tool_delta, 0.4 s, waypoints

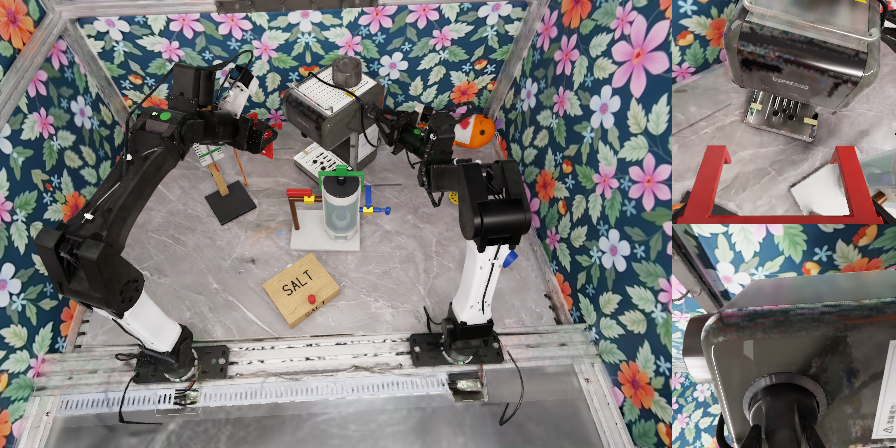R 101 650 716, -70 0 72, -4 100 -4, 20. L -176 571 596, 46 64 62, 84 -9 -54, 84. Camera 875, -1 85 53, 100 1 0

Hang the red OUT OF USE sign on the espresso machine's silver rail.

R501498499500500499490 L570518526485514522486
